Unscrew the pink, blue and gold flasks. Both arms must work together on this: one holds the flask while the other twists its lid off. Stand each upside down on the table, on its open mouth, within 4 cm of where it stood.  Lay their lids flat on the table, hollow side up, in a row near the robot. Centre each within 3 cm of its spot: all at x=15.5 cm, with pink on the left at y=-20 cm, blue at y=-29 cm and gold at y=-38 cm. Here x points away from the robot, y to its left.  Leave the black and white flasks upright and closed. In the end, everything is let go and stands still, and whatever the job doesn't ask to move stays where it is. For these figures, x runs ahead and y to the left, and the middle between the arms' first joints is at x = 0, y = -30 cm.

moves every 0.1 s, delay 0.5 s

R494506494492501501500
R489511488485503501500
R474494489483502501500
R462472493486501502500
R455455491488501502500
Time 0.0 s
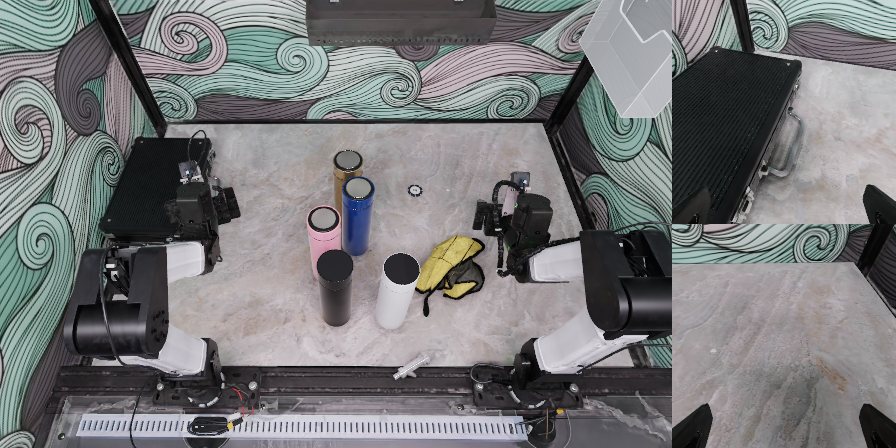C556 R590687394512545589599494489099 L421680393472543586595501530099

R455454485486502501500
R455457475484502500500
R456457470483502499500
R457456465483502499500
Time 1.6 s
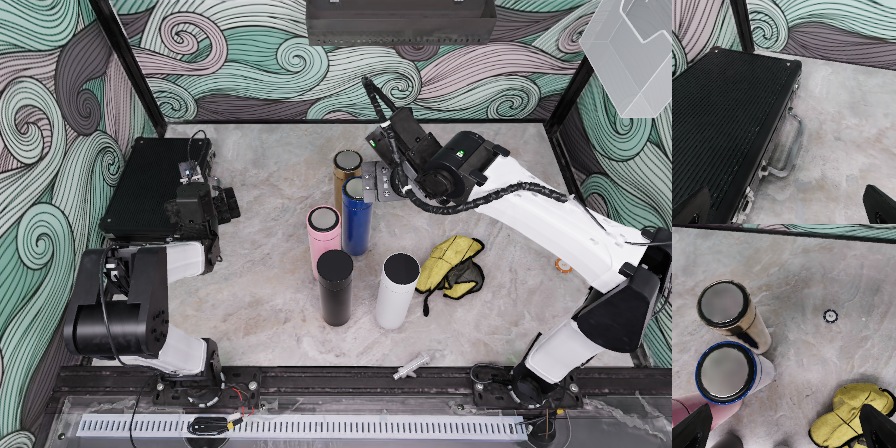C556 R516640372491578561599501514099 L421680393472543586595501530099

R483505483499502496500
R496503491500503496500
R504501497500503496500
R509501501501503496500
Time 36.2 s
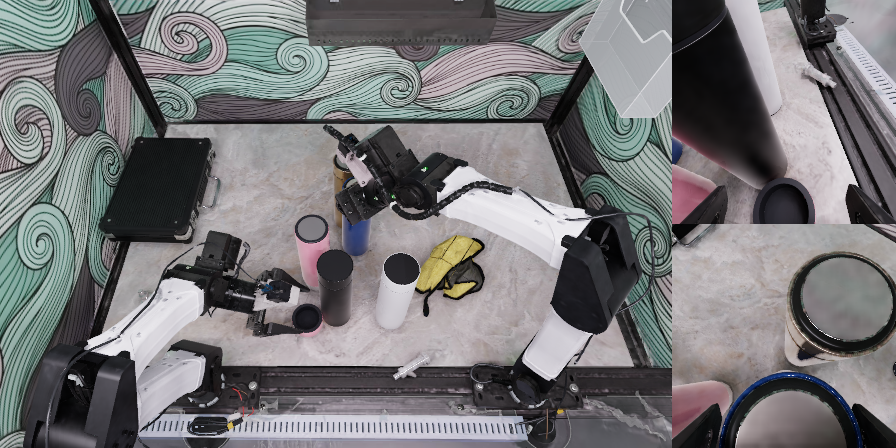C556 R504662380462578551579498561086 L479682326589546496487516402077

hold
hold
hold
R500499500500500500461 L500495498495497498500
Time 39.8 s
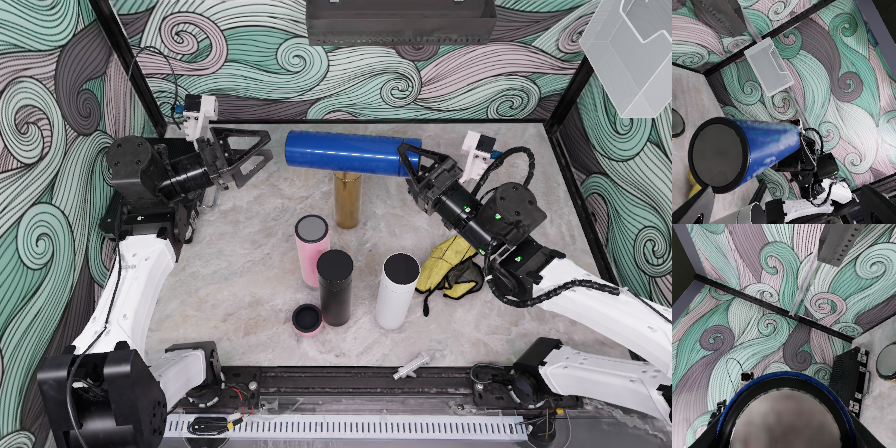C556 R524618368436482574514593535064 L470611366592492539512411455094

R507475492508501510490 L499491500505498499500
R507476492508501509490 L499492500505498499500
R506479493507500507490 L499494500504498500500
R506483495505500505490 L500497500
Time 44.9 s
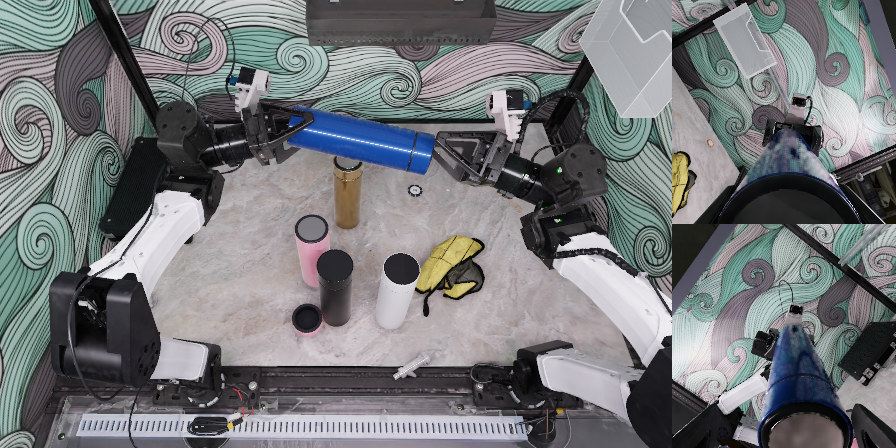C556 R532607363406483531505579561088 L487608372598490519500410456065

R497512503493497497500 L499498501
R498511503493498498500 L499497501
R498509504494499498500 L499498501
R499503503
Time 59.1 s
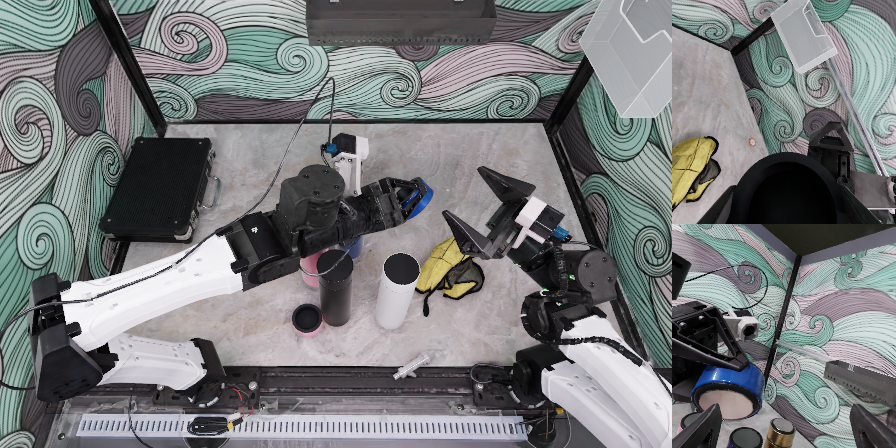C556 R546615344427455552565477572086 L524622342579528554551421465063

R508493511468487516500 L457561481516482530490
R508490513468488516500 L462563487519484528490
R507491514467488517500 L466571497521487525490
R508492515467488517500 L470577504522490524490
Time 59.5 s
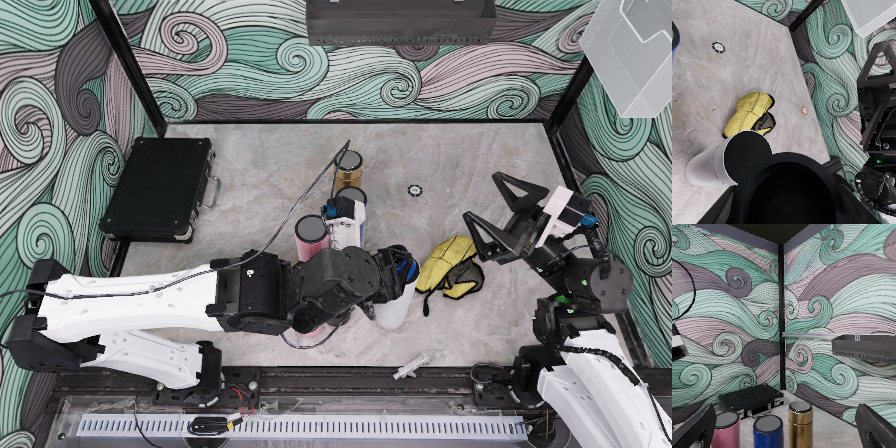C556 R552618348429461558560509580094 L515636320559553561578442476063

R508492516468488517500 L475579513521493521490
R508491517469489516500 L480575518519496517490
R507490514472489515500 L484563520514498511490
R507488512475490514500 L487552520511499507490
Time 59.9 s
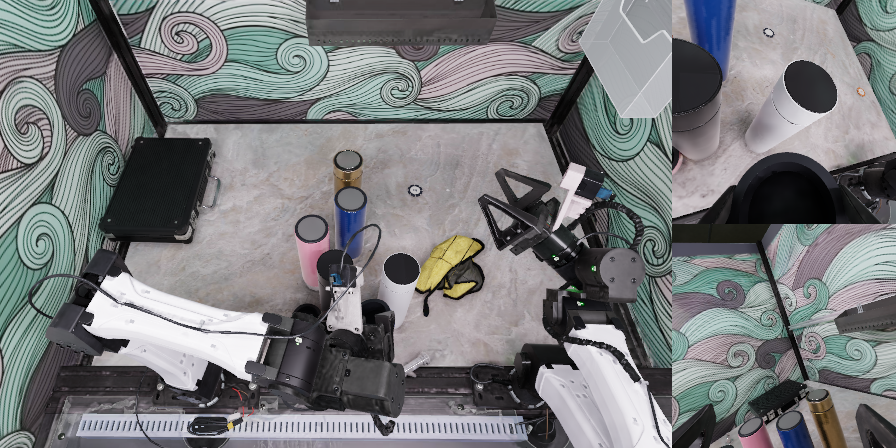C556 R556615352429467562549540577094 L510658309537559572592468479063

R506490510479492512500 L492537519508500503490
R505491509483493510500 L493530519508500503490
R503492506488495507500 L489523518508500505490
R502492504491496504500 L485519517508500508490
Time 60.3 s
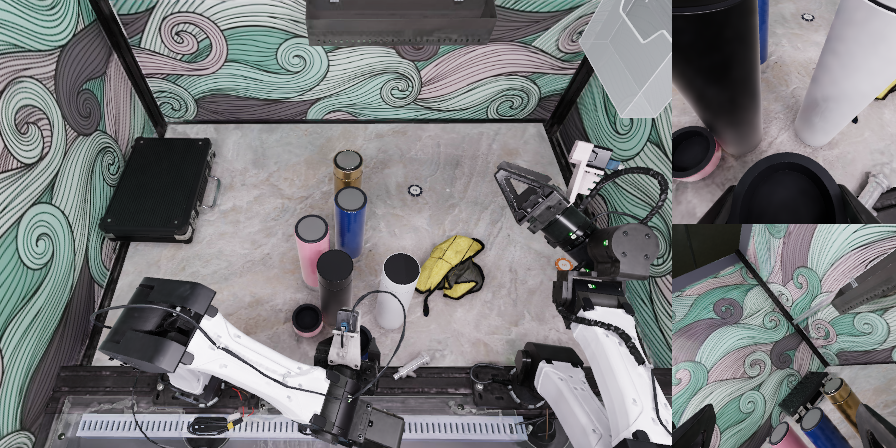C556 R560613358429474565535567565094 L504686311520554581598493480063

R501493501495497502500 L483510515508500509490
R500493500497498501500 L484503513508500508490
R500496500 L485498511508500508490
R500496500 L484497511508500508490
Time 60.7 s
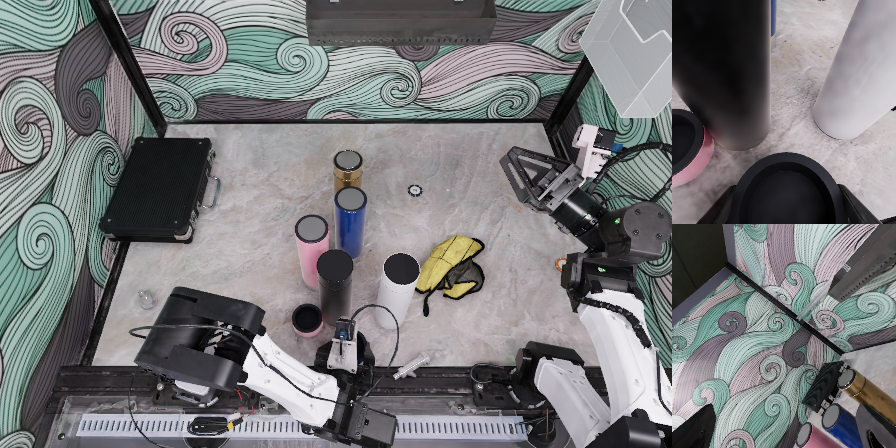C556 R562611362429477566524581554094 L503699314520553582598492481063

R500495500 L483497512508500509490
R500495500 L483497511508500509490
R500495500 L484498510507500508490
R500497500 L488498507505500507490
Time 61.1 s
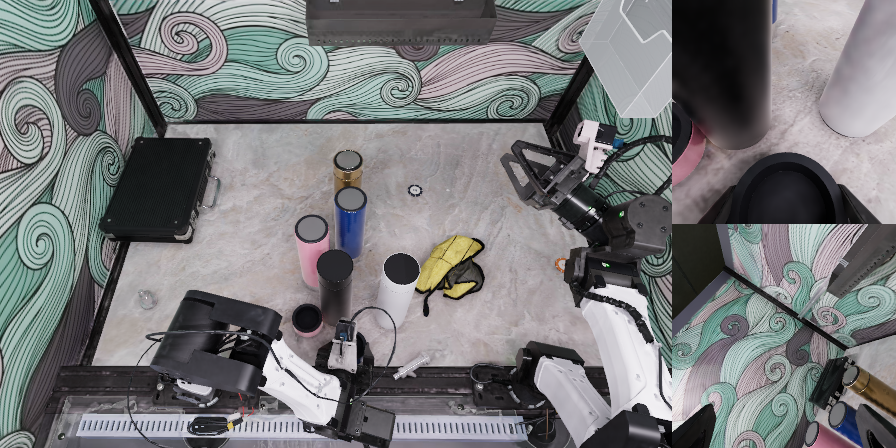C556 R563611363428478566522583551094 L504702315520553582598492481063

R500499500 L492499504503500505490
L496499502501500503490
hold
hold
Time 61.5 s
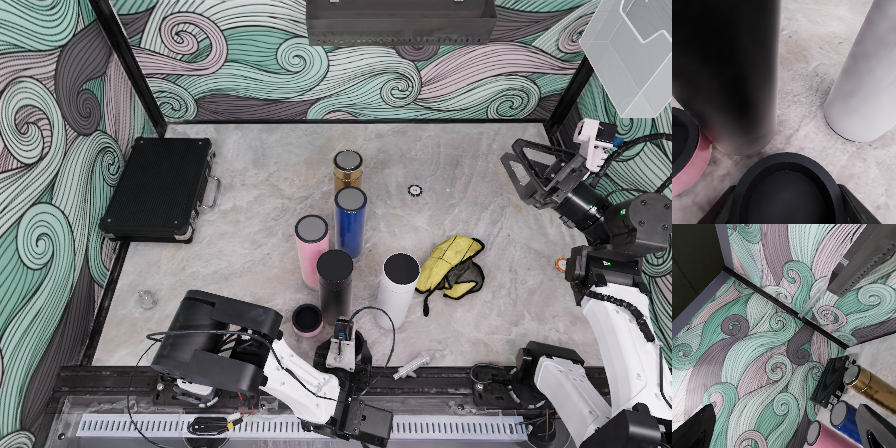C556 R563610363428479566521584551094 L501702317518550585598496481063

hold
hold
hold
L502502501
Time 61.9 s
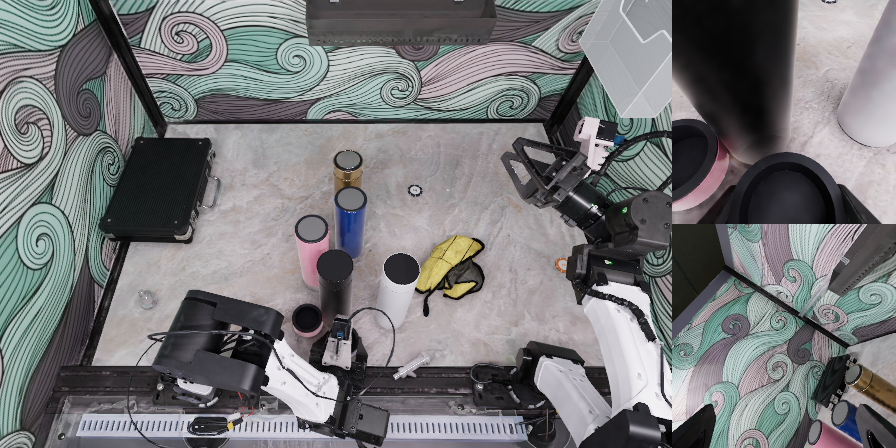C556 R563610363427479565521584550094 L499701318516548586598501481063

L503503503
L503504505
L504505505
L504504505499499498490
L504502506499498497490
L504501506499498497490
L503501506499498498490
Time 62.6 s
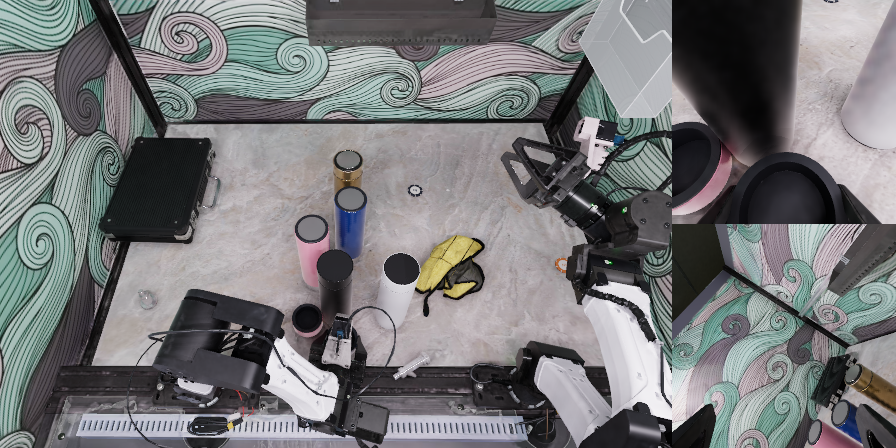C556 R563610363427479565521584550094 L499701319515548586598503482063

L503501503
L503501501
L503501499
L504501499
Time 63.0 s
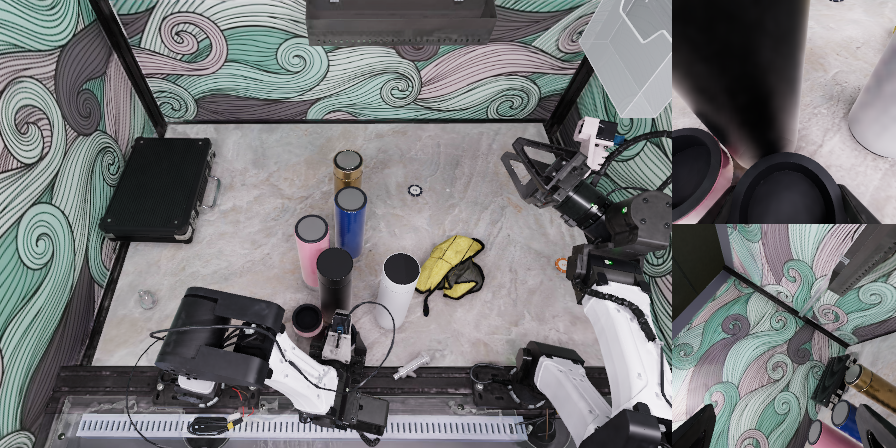C556 R563609363427479565521584550094 L498702321513548586599503484063

L504501499
L504501499
L503501499
L503501499
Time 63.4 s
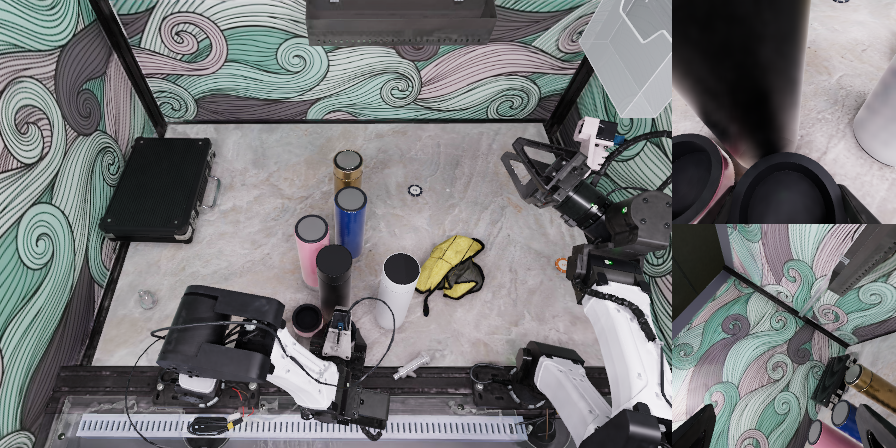C556 R563609363427479565521584550094 L498702322512549587599503484063

L502501499
hold
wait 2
L503501500500498500490
L505501501500496500490
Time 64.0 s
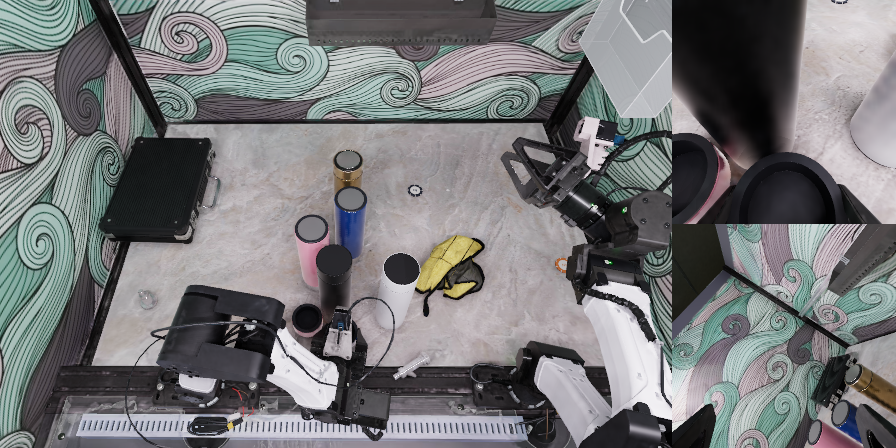C556 R563609363427479565521584550094 L499702322513549586599501484063

L508500503500494499490
L509498505500493499490
L507497506500492500490
L506498506500492501490
L505498506500492501490
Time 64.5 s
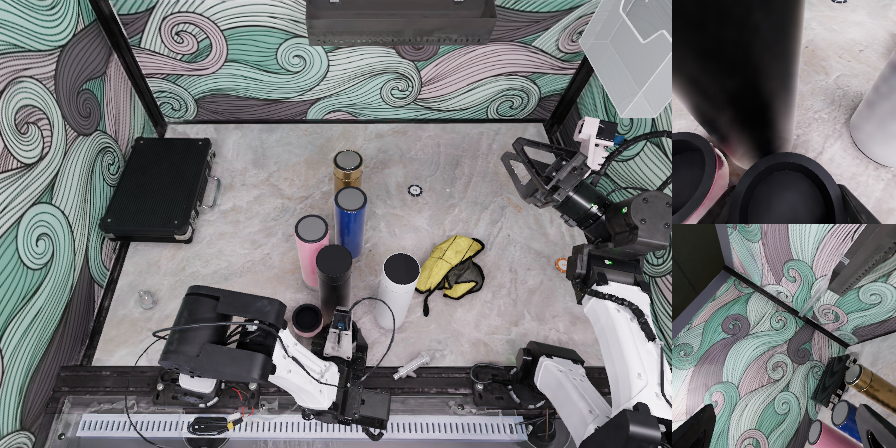C556 R563609363427479565521584550094 L500703322512549587599502485063

L503499506500492501490
L502499507500492502490
L501499507499492502490
L499499507499493502490
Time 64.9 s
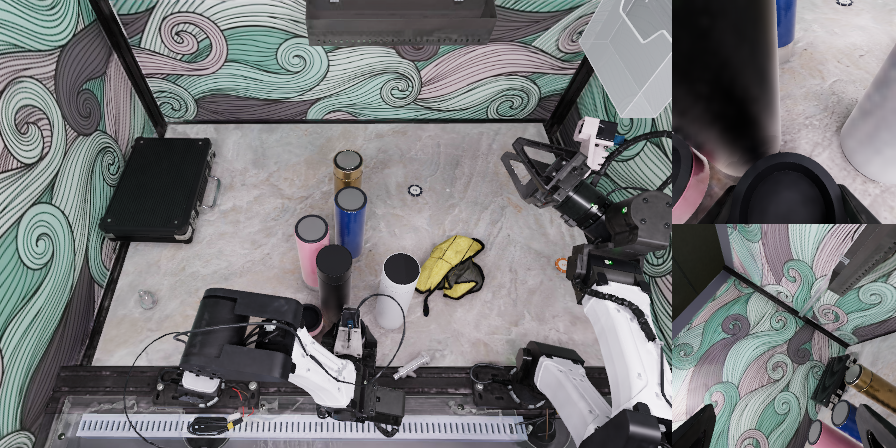C556 R563609363427479565521584550094 L504703324507548587600500492063

L498500506499494502490
L496500503499496502490
L496500501499497502490
L496500500
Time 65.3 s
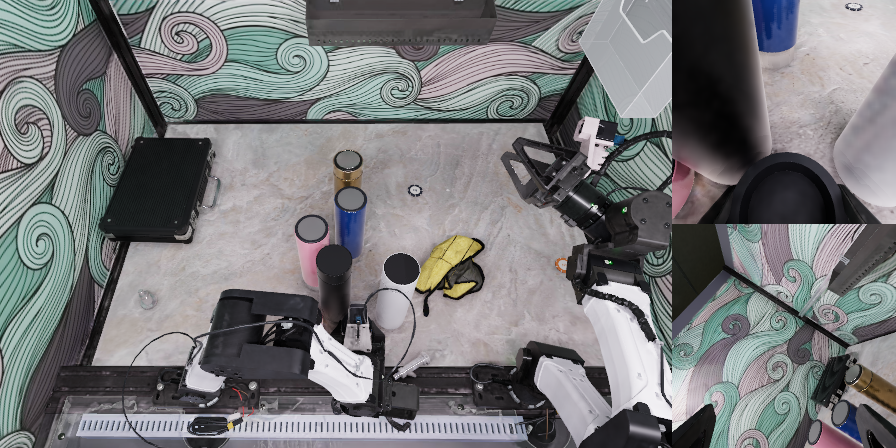C556 R563609363427479565521584550094 L507703326501548588600499500063

L496500499
L496500500
L496500500
L497500500
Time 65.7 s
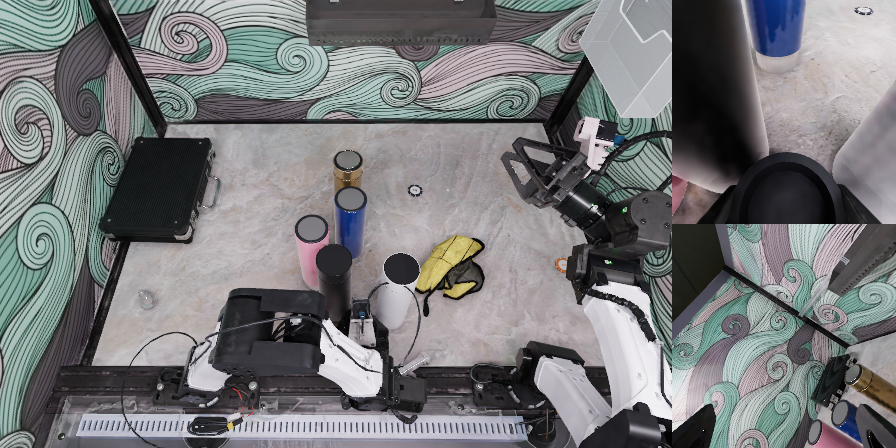C556 R563609363427479565521584550094 L507703328497548588600499504063

L497500500
hold
hold
hold
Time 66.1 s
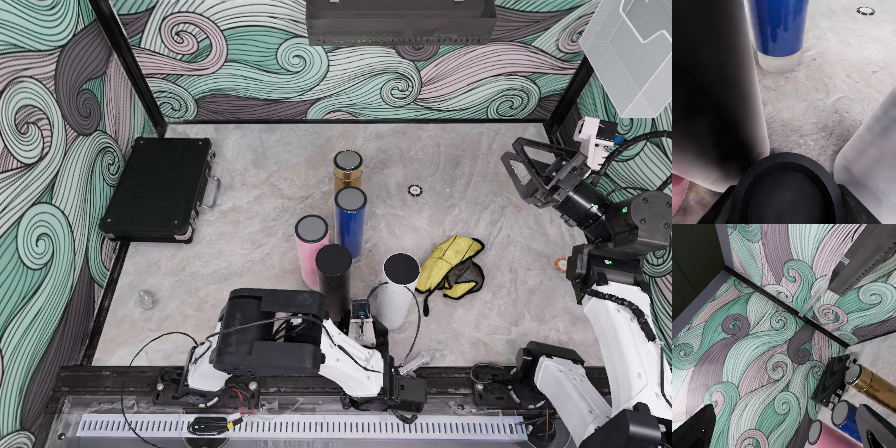C556 R563609363427479565521584550094 L507703328496548588600499505063

hold
hold
L501504500
L501507500
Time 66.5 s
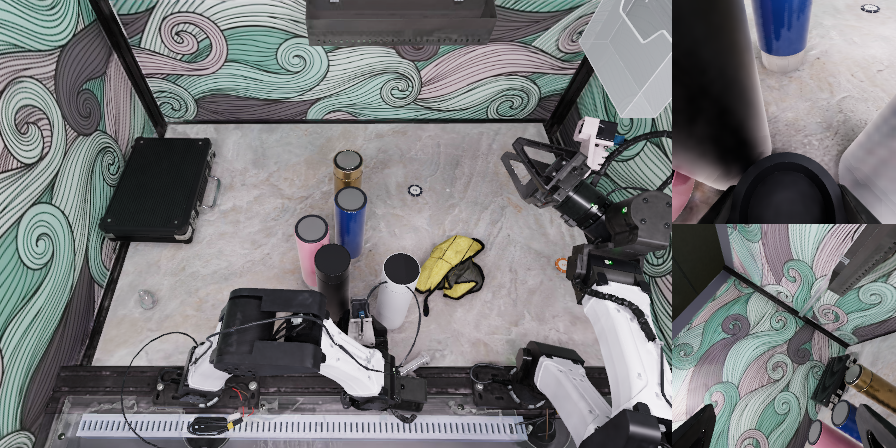C556 R563609363427479565521584550094 L506703328495549587600501505063

L502509500
L503510500
L502510499
L502511499
L501509498498500499514
L501506498498500499509
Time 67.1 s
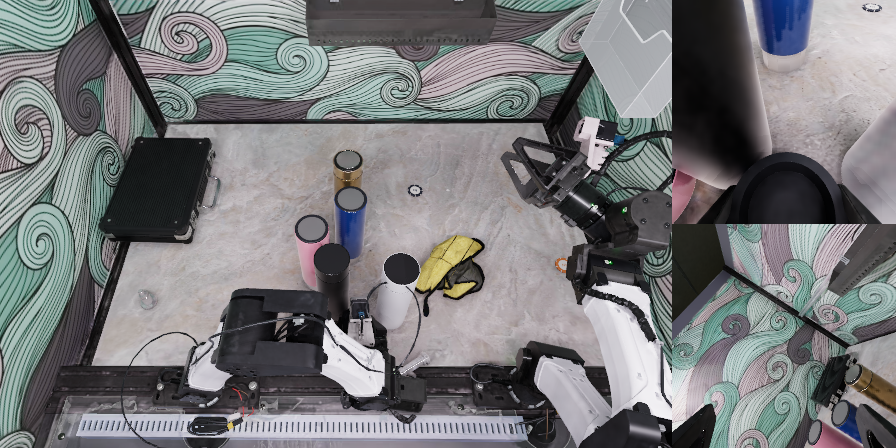C556 R563609363427479565521584550094 L506703328494548588600501506063

L501501493497502497506
L502492489498504495500
L501485485498505494500
L502478483498506492500
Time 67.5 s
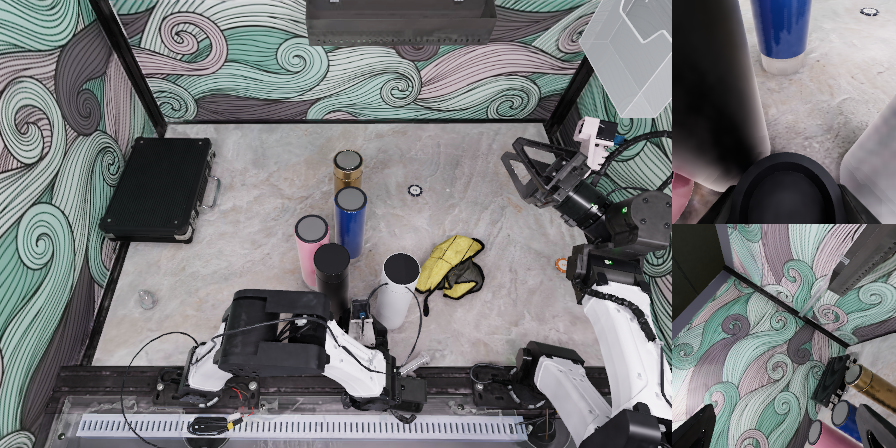C556 R563609363427479565521584550094 L506703328495547588600502505064

L499470481498505492500
L493466480498504493500
L490452477496505496500
L488441474494506499500
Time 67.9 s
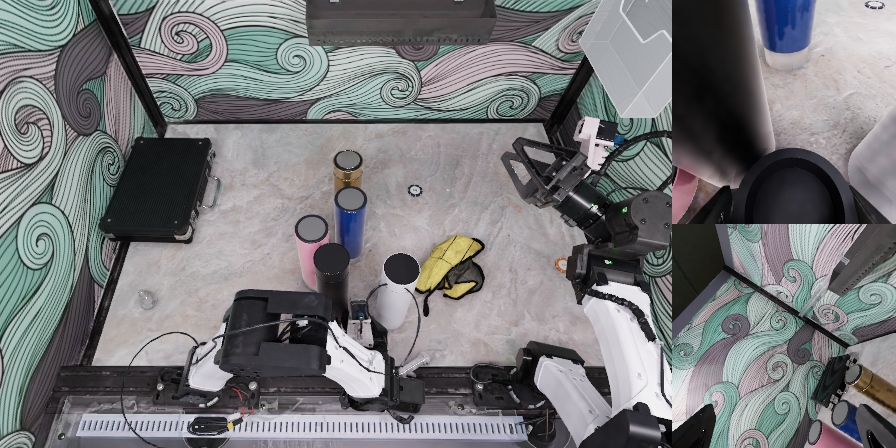C556 R563609363427479565521584550094 L505703327495548588600502504071

L490429477490507502500
L492422481487507504500
L492420492484508507500
L490422500483509510500
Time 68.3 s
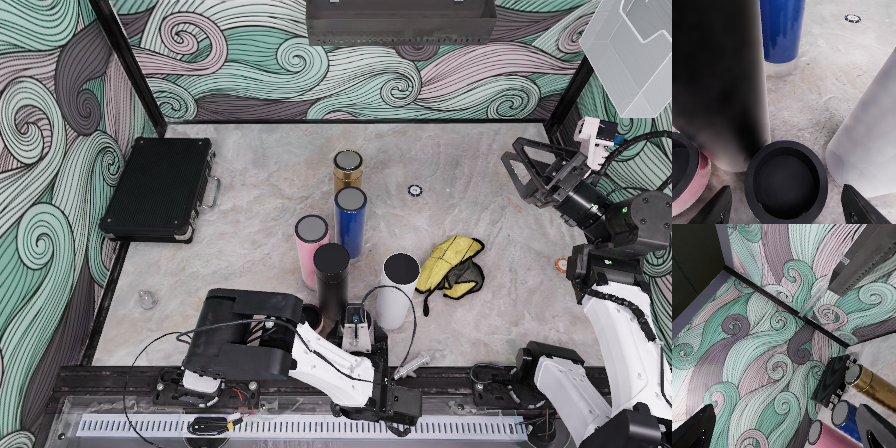C556 R563609363427479565521584550094 L505693321504550587600495499071

L492430517483509511500
L495436529483509510500
L498452545483507510500
L502463554483507509500
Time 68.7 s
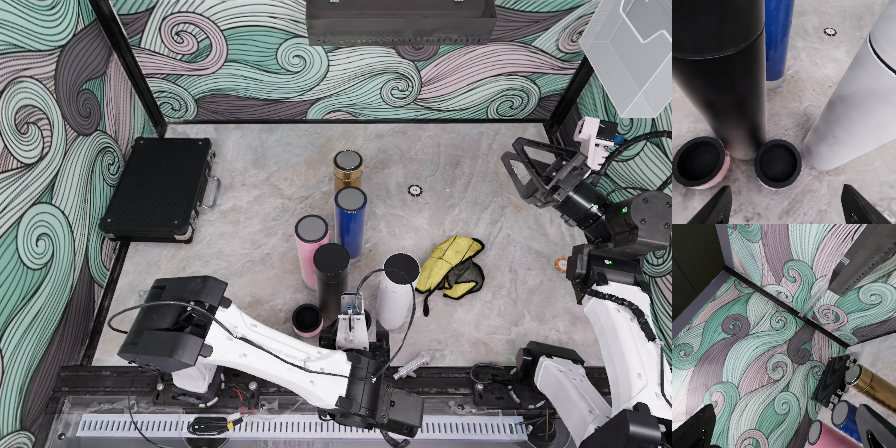C556 R563609363427479565521584550094 L506669315511559580599490493071

L504480564484507509500
L509493568485509509500
L510503570487511507523
L510505571488512504523
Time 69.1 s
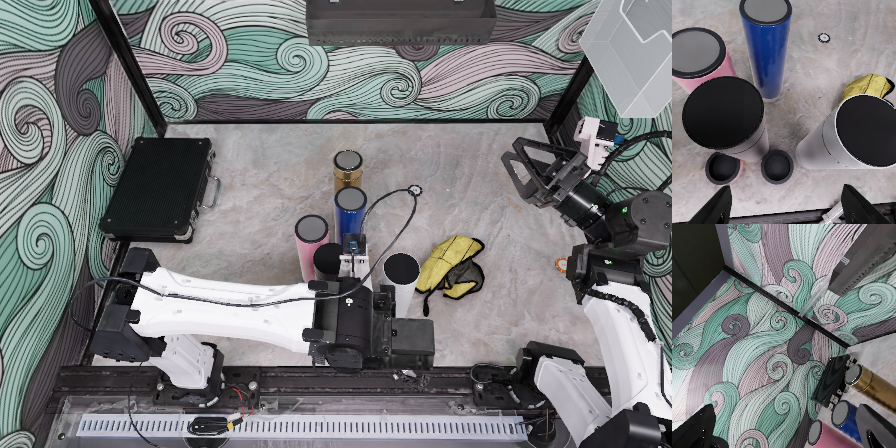C556 R563609363427479565521584550094 L505646326509572569600493495071

L508507571490512500512
L508507573493512497500
L507508567496511495500
L508506561498510494500
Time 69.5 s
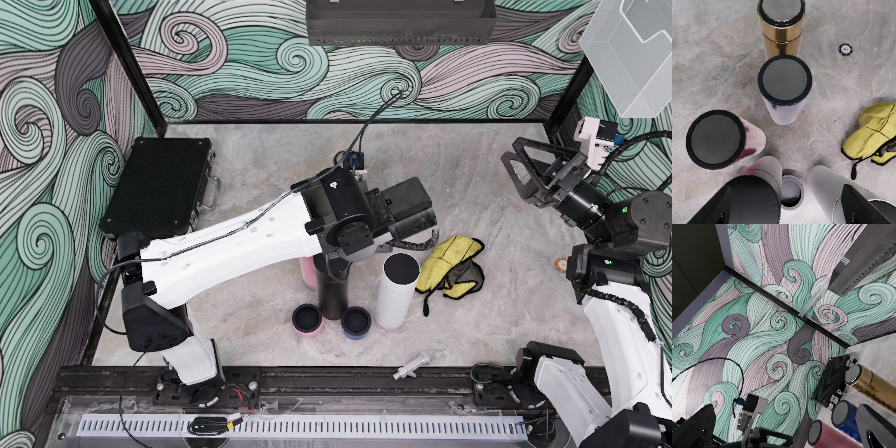C556 R563609363427479565521584550094 L503640351498582557600502500082

L510502546501508493500
L511498536503506493500
L512494521504506494500
L515491514505505494500
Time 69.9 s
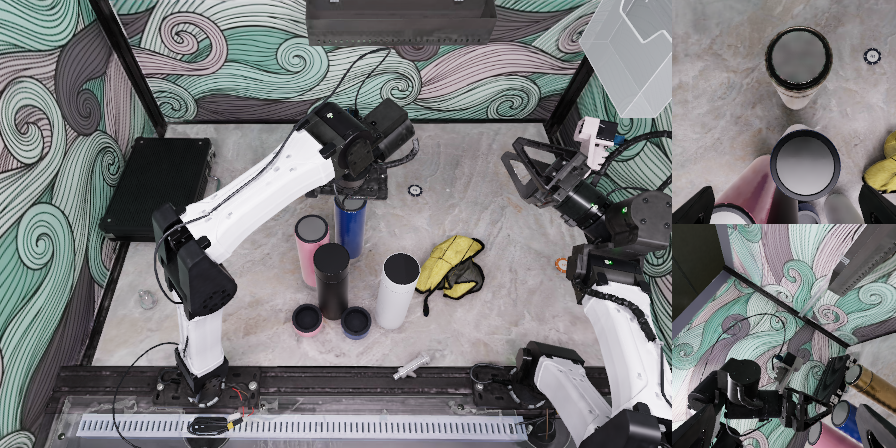C556 R563609363427479565521584550094 L499645375495589545600507498094

L515491509505504494500
L514492508505503494500
L513493508505503495500
L513493508505503495500
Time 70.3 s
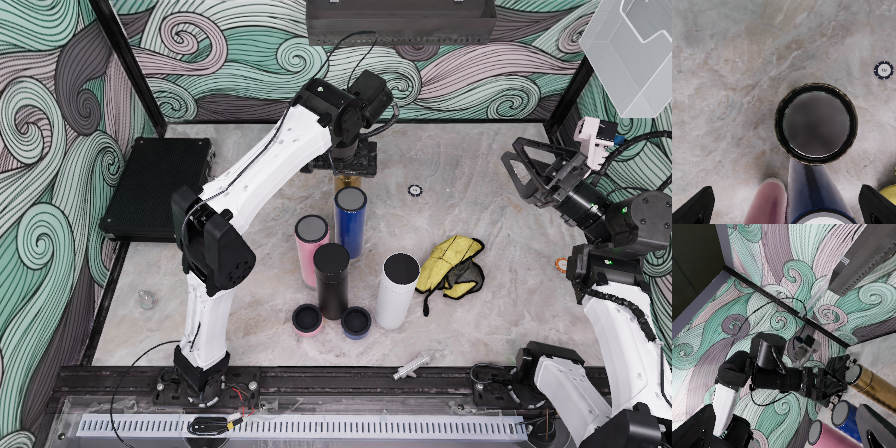C556 R563609363427479565521584550094 L497649386497591541600506495094

L512493508505503495500
L510494506504502496500
L507495504503501497500
L504496502
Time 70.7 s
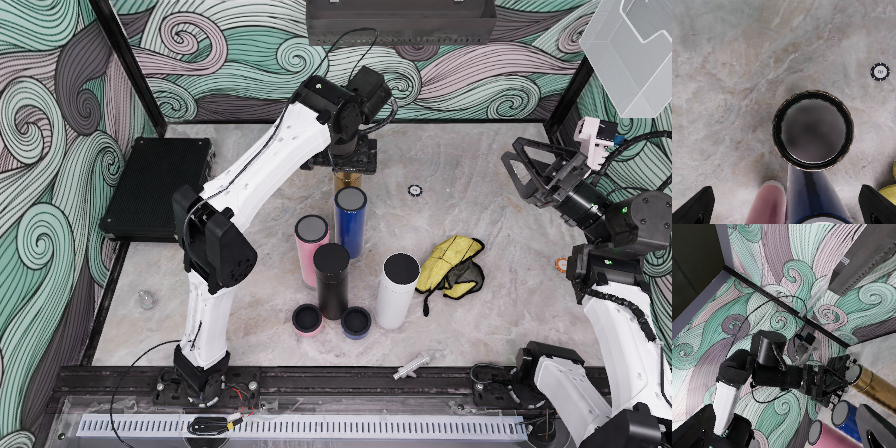C556 R563609363427479565521584550094 L497648387498591542600505494094

L501497501
hold
hold
hold
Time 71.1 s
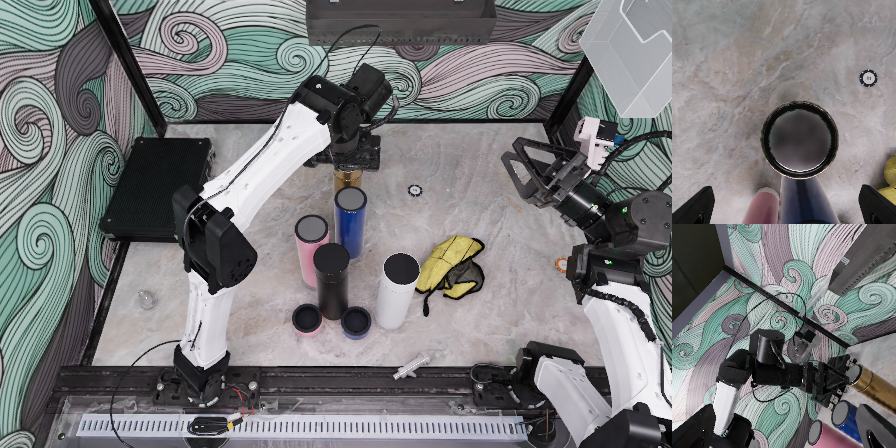C556 R563609363427479565521584550094 L500647389502589545600502492094

L501507503
L503513506
L506523511
L507533513
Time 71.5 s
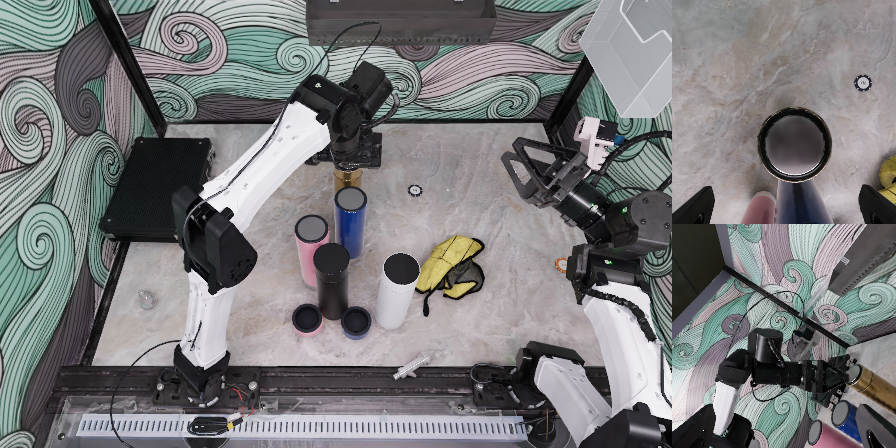C556 R563609363427479565521584550094 L500646389503589546600501492094

L506538515
L504538517
L502530516500500500492
L500523514500500500492
L499515509500500500495
L499511506
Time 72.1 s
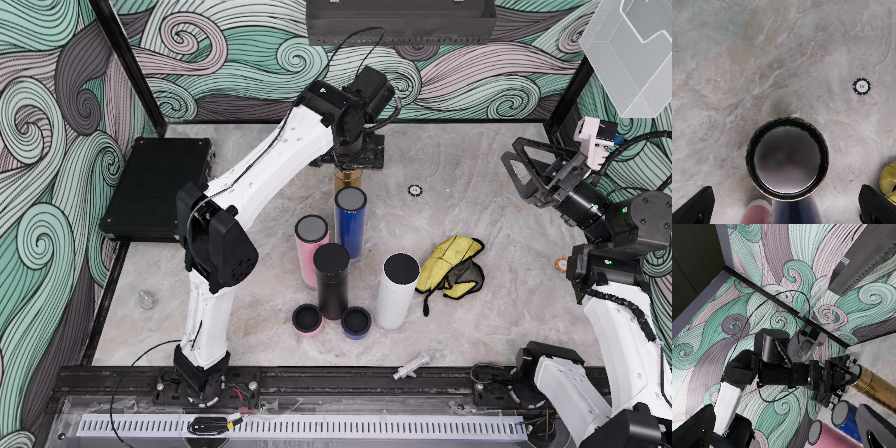C556 R563609363427479565521584550094 L503652392503589546600501492094

L498510503
L497511502
L496511501498499502500
L496511501498499502500
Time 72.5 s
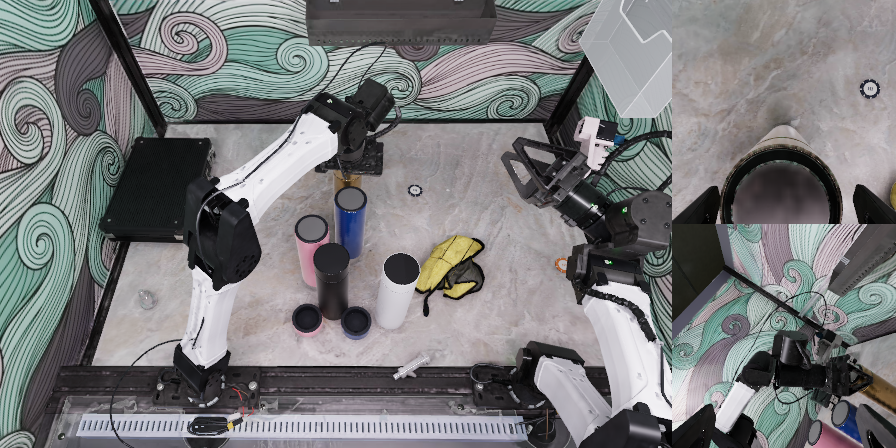C556 R563609363427479565521584550094 L503658395504588547600500491086

L496510500
L497507500
L498503500
hold
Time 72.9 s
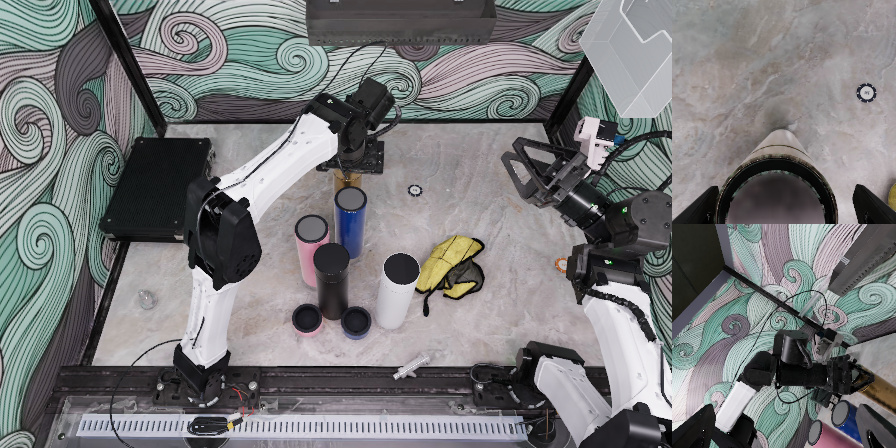C556 R563609363427479565521584550094 L504658396505588547600500491086

hold
hold
hold
R499500500 L500499500500500500461
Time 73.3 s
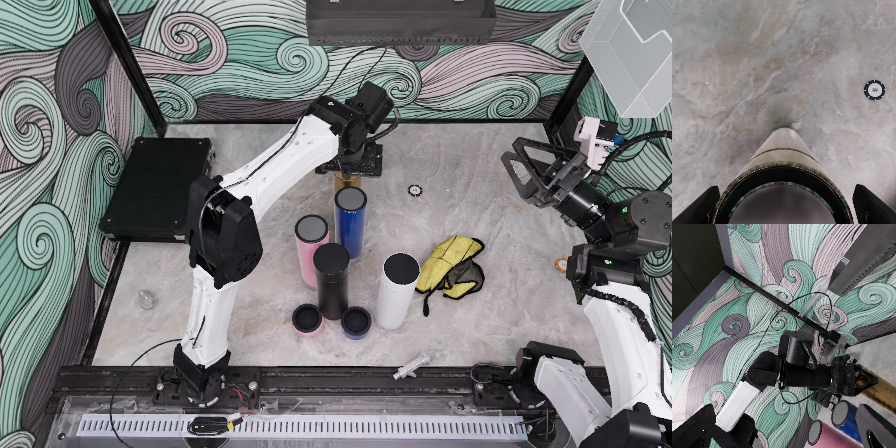C556 R563609363427479565521584550094 L503661396503589545600501491086

R498500500 L500499500500500500461
R497500501500499501500 L500499500500500500481
R496500501 L500499500500500500484
R494500501 L496492494497500502484
R493500501499498502500 L492484488494500504484
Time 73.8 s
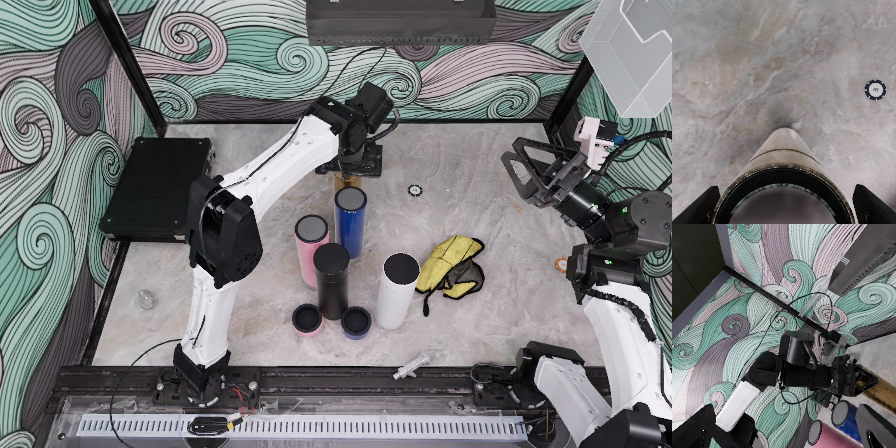C556 R563609363427479565521584550094 L503661396503589545600501492067

R492500502499498502500 L503462495498499494490
R492500503499498502500 L516440504505499482490
R491499502499498502500 L523422508512498469490
R490498502499498502500 L525413507515498460490
